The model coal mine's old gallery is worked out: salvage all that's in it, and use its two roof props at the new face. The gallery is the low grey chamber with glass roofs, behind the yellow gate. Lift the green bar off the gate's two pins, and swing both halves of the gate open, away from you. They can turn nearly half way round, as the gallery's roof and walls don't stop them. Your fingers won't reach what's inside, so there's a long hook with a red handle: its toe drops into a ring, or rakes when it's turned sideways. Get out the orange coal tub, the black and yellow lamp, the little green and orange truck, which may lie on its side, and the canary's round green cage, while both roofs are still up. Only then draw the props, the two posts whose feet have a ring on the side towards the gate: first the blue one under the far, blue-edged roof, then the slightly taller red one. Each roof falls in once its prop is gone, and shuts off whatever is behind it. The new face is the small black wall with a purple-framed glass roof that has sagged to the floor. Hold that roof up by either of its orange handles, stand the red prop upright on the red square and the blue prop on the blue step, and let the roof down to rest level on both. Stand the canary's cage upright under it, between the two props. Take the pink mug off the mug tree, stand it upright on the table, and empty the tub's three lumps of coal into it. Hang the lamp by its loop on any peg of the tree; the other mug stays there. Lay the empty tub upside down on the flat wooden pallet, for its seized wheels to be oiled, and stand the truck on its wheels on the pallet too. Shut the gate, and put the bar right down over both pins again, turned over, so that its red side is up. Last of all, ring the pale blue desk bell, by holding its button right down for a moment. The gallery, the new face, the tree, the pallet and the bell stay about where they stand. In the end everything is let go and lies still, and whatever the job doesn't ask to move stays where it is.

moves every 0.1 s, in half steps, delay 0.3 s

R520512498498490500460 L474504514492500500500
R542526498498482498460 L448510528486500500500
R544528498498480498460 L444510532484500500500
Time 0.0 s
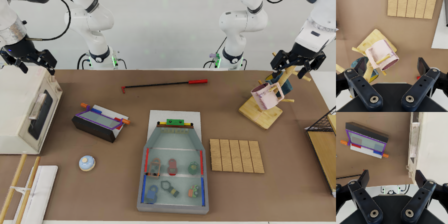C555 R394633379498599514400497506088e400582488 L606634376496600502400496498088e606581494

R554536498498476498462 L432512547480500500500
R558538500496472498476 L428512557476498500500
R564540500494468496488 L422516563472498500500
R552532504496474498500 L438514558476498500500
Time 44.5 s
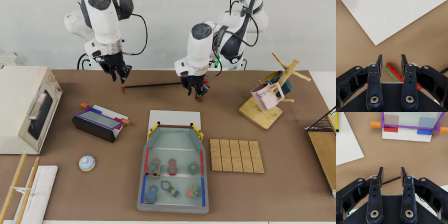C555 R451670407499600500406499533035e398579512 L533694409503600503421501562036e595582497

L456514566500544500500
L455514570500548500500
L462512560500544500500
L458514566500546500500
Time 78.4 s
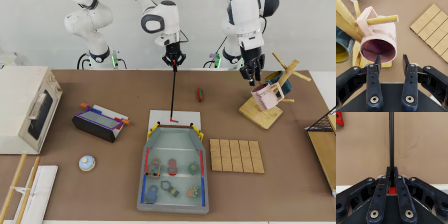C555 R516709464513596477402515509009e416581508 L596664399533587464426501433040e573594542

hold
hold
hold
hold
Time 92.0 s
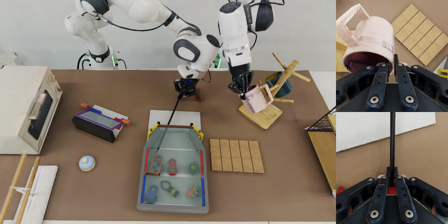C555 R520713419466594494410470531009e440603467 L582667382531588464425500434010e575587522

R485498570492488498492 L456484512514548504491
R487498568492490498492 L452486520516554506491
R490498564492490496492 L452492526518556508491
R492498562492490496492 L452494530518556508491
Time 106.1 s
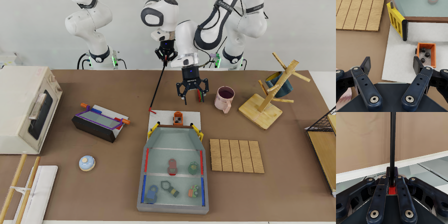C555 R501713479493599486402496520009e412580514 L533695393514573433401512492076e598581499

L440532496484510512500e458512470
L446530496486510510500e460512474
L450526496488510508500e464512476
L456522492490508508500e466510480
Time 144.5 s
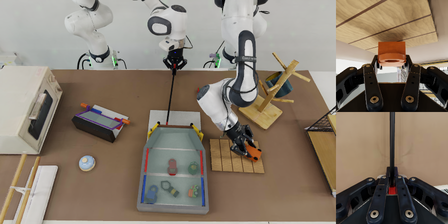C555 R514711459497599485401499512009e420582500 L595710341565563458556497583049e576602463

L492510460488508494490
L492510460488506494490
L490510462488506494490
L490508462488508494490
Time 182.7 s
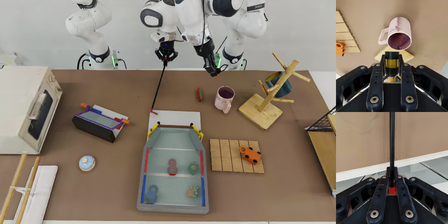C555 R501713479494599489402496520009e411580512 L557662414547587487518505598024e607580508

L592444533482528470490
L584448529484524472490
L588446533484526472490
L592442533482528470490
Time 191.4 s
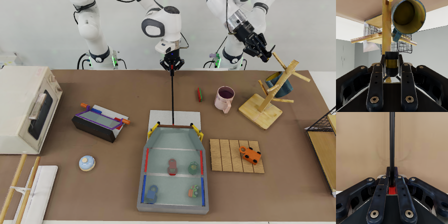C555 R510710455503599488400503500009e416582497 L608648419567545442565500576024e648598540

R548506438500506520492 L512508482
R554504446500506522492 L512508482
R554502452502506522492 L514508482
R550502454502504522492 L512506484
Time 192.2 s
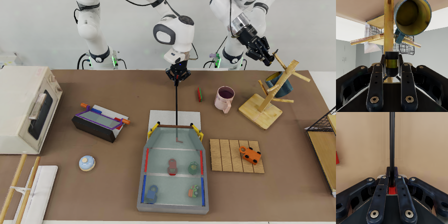C555 R517711437489599487401489502009e434587499 L611650416566546441566501575024e649599539

R528502458506504524492 L506502494
R524502460506502522492 L504502494
R522502464506502520492 L502500494
R520504478506502514492 L502500496
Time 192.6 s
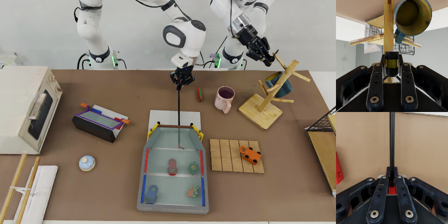C555 R518710429478597487402478504009e444593498 L611650415566546441566501575024e650599539

R520504488508502510492 L502500496
R520504494508502508492 L502500496
R518502498508502508492 L502500496
R518502504508502506492 L502500496
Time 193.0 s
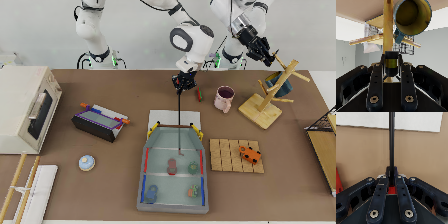C555 R519710422470595486404471504009e450597497 L611650415566546441566501575024e650599539

R520502504506502504492 L502500496
R520504504506502504492 L502500496
R518504502508502506492 L502500496
R516504502508502506492 L502500496
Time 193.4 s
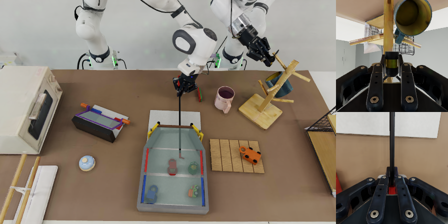C555 R519710419468594486405468504009e452599495 L611650415566546441566501575024e650599539

R518504506508502504492 L502500496
R520506512506502502492
R520506518508502502492 L502498498
R518504520508502502492 L502496498
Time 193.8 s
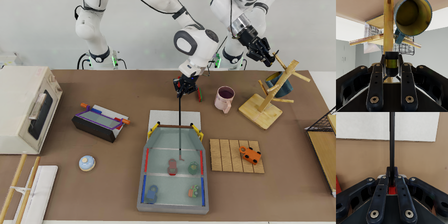C555 R518709416466593486406466504009e454601495 L611650415567546441566501575024e649598539

R518504520508502502492 L500494498
R518504520508502502492 L500494498
R518504520508502500492 L498494498
R518506520506502500492 L498494498
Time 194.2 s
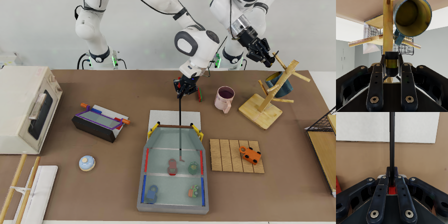C555 R519710416466593486406466504009e454601494 L612651415567545442565500576024e649598539

R518506520506502500492 L498494498
R518506520506502500492 L498494498
R518506520506502500492 L498494498
R518506520506502500492 L498494498
R514504516506502502492 L500496500
R510502510
R506500502
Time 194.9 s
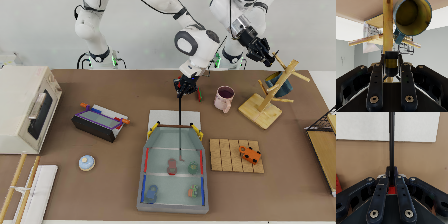C555 R519710417466593488406466504009e455602494 L611650415567545442565501576024e648598539

R502500500
hold
hold
hold
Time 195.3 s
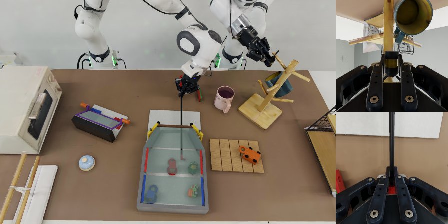C555 R521710419465593489406465504009e456603495 L611650415567545442565501576024e648598539

R498498492 L504506496
R498498482 L510510490
R498498470 L516516480
R500498462 L522522472
R500500458 L524526468
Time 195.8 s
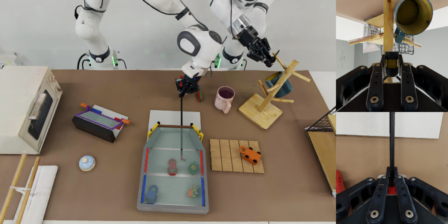C555 R521710418465593489406465503009e456603494 L612650414568545442565501576024e648597539

R500500458502502500492 L524528468
R502500458 L522530472
R502500458 L520530472
R502498456 L512532482
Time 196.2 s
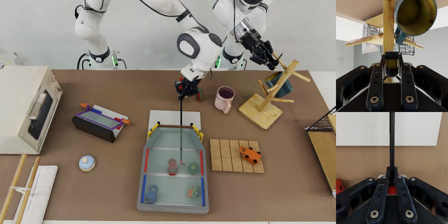C555 R520710412465593490406466504009e457605492 L616652410568545442565500576024e647596538

R502498456 L506534488
R502498456 L500528494
R504498458 L498522498
R500498468502500494492 L498516500
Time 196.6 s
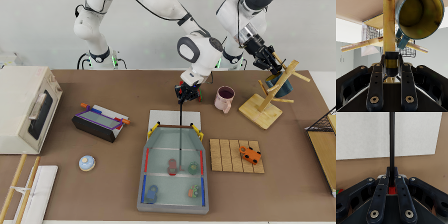C555 R520709406465593491406466504009e458607488 L618655407568546443565500576024e646595537

R498496478502498486492 L498512500
R492494488502494478492 L498510502
R488490494502492472492 L498510502
R480490506504492468492 L498510502
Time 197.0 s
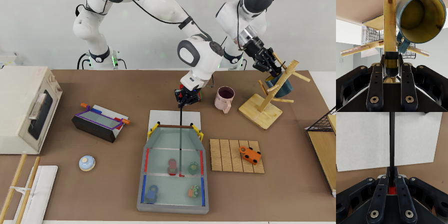C555 R519709400467594492406467504009e459609486 L618657407568546443565499576024e645594536

R472488514506492464492 L498510502
R470488518508492462492 L498510502
R468490522508490460492 L498510502
R468492522506490460492 L500506502
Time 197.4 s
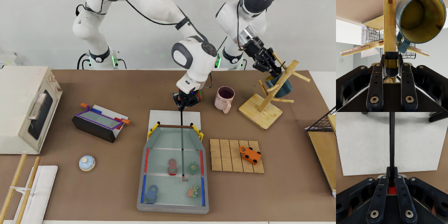C555 R519709396481598491402481499009e454604485 L618657407568545443565500576024e645594536

R468496524506490458492
R470498524506490460492
R470500524506490464492
R472500524504492468492
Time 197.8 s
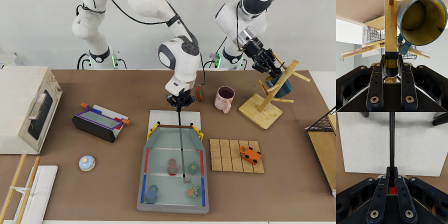C555 R516709395497600494400497495009e447599484 L618658407568545442565500576024e645594536

R476500524504492470492
R480502522504494472492
R480502522502494472492 Le514508496
R480502520502494474492 Le514508496
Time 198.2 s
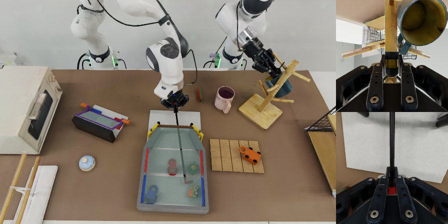C555 R514709395513599497401513490009e440595483 L618658407568545442565500576024e645594536

R478502520502494476492 L500502504
R478502518502494478492 L498500504
R478500518502496478492 L496500506
R480502518500496478492 L496500506
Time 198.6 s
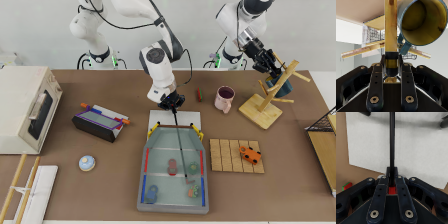C555 R512711394527596500405527487009e436593481 L619658406568545442565500576024e645594536

R480502516500496480492 L496500506
R480502516500496480492 L496500506
R480502516500496480492 L496500506
R480498516500498486492 L496500506
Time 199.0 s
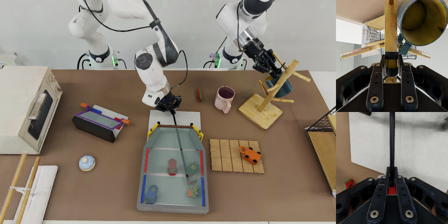C555 R511712394536593502408536485009e435593480 L619658406568545442565500576024e645594536

R482496518498500492492 L496500506
R486494518 L500500506
R490492522 L500500506
R488492520 L502500504
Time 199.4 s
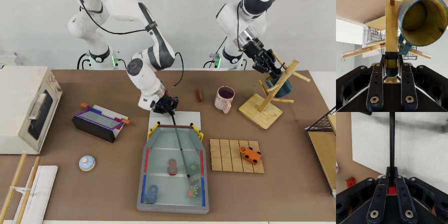C555 R510713393543590504411543483009e434593479 L618658406567546441566501575024e646595535

R486492518 L502500504
R486492518 L502500504
R486492518 L502500504
R486492518 L502500504
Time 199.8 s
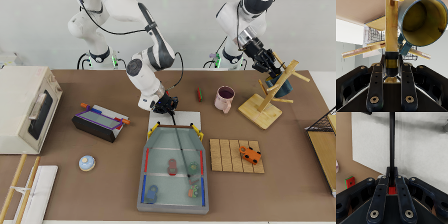C555 R511713394543590504411543483009e433593479 L618658407567546441566501575024e647595535

R486492518
R486492518
R486494518
R488496514
R492498510
R496500504
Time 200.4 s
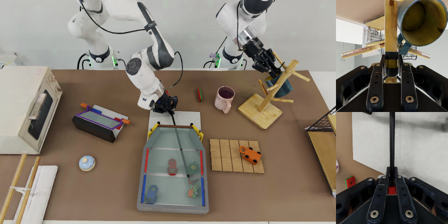C555 R510712395544590503411543484009e432592480 L618658407567545441565501576024e647595535

hold
R498504500
R498504500
R500504500
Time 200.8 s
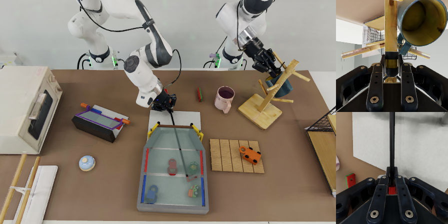C555 R509711396544590503412544484009e431591480 L618658407567545441565501576024e647595535

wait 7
R500502500502498500492 L502502500502500500536
L502502500502500500536
R502502500504496502492 L502502500502500500536
R502502502504494502492 L500500500500500500529
R492504506506490502492 L486484510500500502516
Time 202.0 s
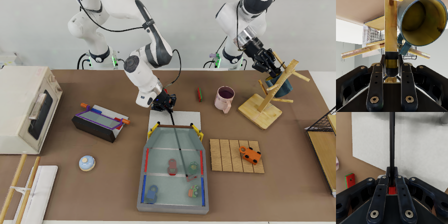C555 R509712396544590503412544483009e431591480 L618658407567545441565500576032e647595535

R484504510506486500492 L470470522
R472506514504484500492 L450456538
R460506516504484500492 L436446548
R464502516504488500492 L444452536
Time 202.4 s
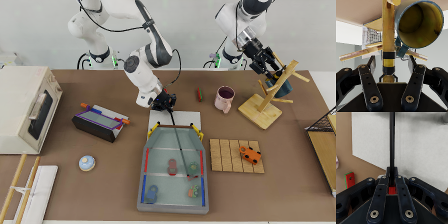C555 R508712397544590505412544481009e431591480 L617659409568546442565500576060e647596536

R466498522504490498492 L434454510500500502500
R468496526504490498492 L424458485502498506500
R470494528504490498492 L424460473504496506500
R472494536504492498492 L422480461506486516500
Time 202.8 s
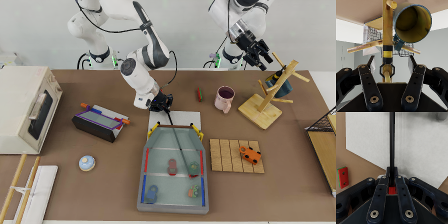C555 R504714398543590507413543476009e429590480 L610654416568544441565501576060e648596536

R474494542504494498492 L422500453510476524500
R476494550 L424518451512468532500
R478494554 L428526447512464536500
R480494558 L432534445512464540500
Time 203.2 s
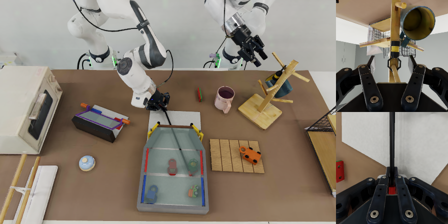C555 R501714402543590509414544472009e427589482 L602650415565551444563505578060e645593532

R482494560 L434536446512464540500
R484494560 L436534450512464542500
R484494558 L438532452512464542500
R486492556 L438532452510464542500
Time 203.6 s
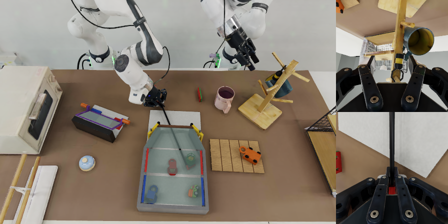C555 R498714408543590510415544472009e423587484 L595655412562566458547511588060e636587524

R486492556 L438532450510464542500
R488492556 L438534450508464542500
R488490558500504498492 L438534448508464542500
R490490560 L438534448508464540500
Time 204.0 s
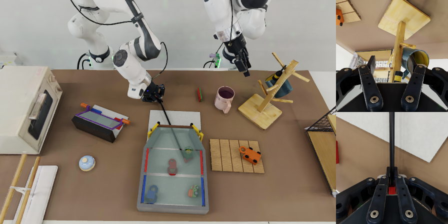C555 R495714416543590510415544471009e419584488 L589660410552581473529513595060e631584518

R492488562500506500492 L440534448508464540500
R494486564502508500492 L442532446508462540500
R498486564502508502492 L442532446508462540500
R498486566502508502492 L444532446508462540500
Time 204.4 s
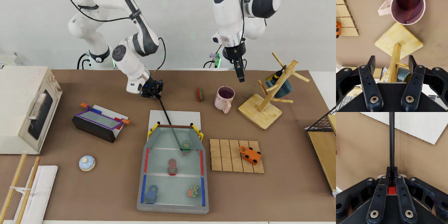C555 R493715423543590510415544471009e415583491 L582666408536592485509512599060e628583513

R498486566500508502492 L444534444508464538500
R498486566500508504492 L446534444508464538500
R498486566500508504492 L446534444508462538500
R504486566500510504492 L460522448504472524500
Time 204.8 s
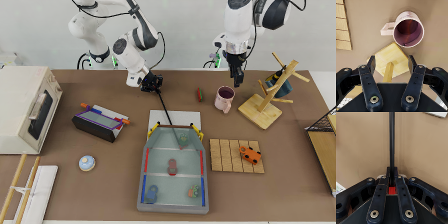C555 R493715434543590508414543474009e410581496 L575672405513599497488505599060e626582509

R510486564500512504492 L474512452500482512500
R520486556498512506492 L482502458498490502500
R528486546498512506492 L484498460496494500500
R532486536500512506492 L486498462496494500500
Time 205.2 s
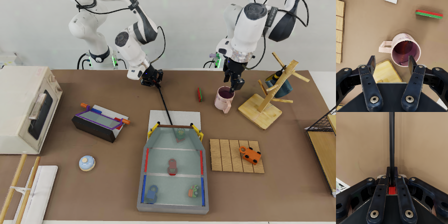C555 R493714442542591506412542478009e407580499 L571675403500600502476499597060e625582507

R536486530500512506492 L488500462496494500500
R536488526500514506492 L488500462496494500500
R536490526500514506492 L488500462
R538492524500512506492 L488500464
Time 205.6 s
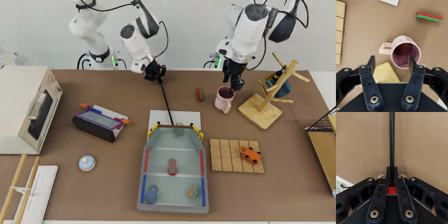C555 R498713449539592503409539483009e406580501 L570675403500600501475499597060e624582506

R538494522500512506492 L490500464
R538498518498512506492 L492502468
R540500514498512506492 L492504472
R540502512498512506492 L492504474
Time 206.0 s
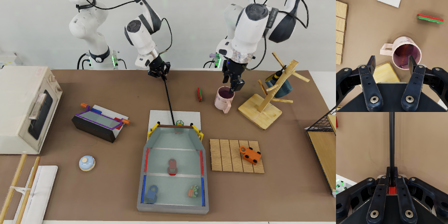C555 R502712453538593501408537488009e407580502 L570675402499600500474499597060e624582506

R542504510500510506492 L494504474
R544504508500510506492 L494502474
R550504506500510506492 L494502474
R554504506500510506492 L494502474
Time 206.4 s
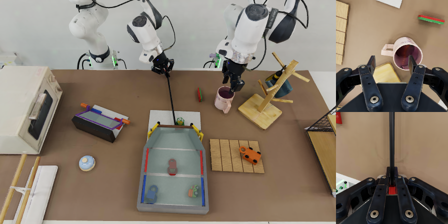C555 R506712457536593498407536492009e408580503 L570675401499600500474499597060e624582506

R558504508500510506492 L494502476
R558506510500510506492 L494504476
R558506510500510506492 L494504478
R558506510502510506492 L494504482
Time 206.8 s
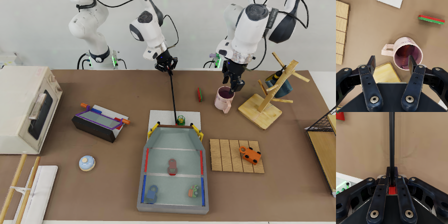C555 R511711460534594497406534496009e410580503 L570675401499600500474500597060e624582506

R558506508502508506492 L494502484
R558506508502508506492 L496502484
R558506510500508506492 L496500484
R558508512502510508492 L496500484
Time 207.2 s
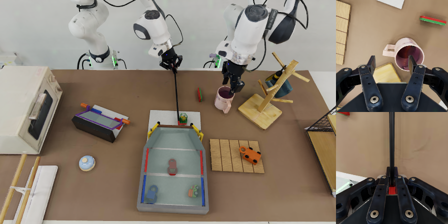C555 R517711464533594495406533499009e414581503 L569675400499600500474500596060e623582505

R558508512502510508492 L496502486
R558508510502508508492 L496502486
R554508506502506508492 L496502486
R550508504502506506492 L496502486
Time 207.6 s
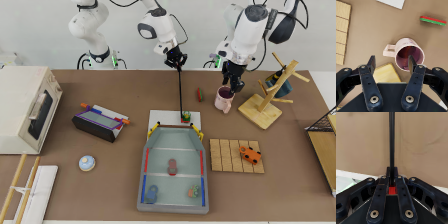C555 R524711467532595494405532502009e417581502 L569675400499600500474500596060e623582505

R544508502500506506492 L496502486
R534508500500504506492 L496502486
R530508500500504506492 L496502488
R530506498500502506492 L498502490
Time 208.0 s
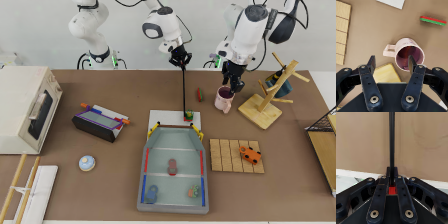C555 R529711469531595494405532505009e421582500 L569675399499600500473500596060e622582505

R532506498500502506492 L498502494
R534506498500502506492
R530508496500502506492
R526508494500504506492
